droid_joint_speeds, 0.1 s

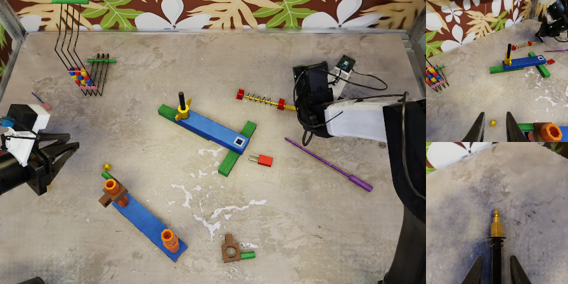R joints 15 119 65 5 35 39, 487 -273 35, 66 -43 -62, -58 -81 -6, 30. L joints 20 55 32 -20 52 36, 279 265 186, 69 -59 -42, -65 -76 0, 24. Camera -6 -5 720, 48 1 -88, 1 -100 -1

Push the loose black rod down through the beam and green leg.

[-0.05, 0.06, 0.01, 0.09, -0.10, -0.06, 0.68, 0.00, 0.00, 0.00, 0.00, 0.00, 0.00, 0.74]
